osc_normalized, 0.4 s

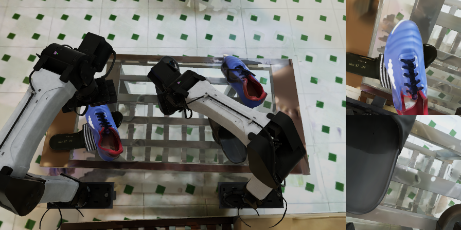R 306 -56 98, 34 -10 -93, 28 -94 21, 94. L 253 212 201, 9 17 -98, 28 -95 -14, 93. Camera -7 -10 850, 32 -1 -95, 0 -100 1

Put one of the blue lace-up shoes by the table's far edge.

[-0.009, -0.355, 0.080, -0.099, 0.401, 0.669, -1.00, -0.299, -0.345, -0.308, 0.445, -0.119, -0.103, -1.00]
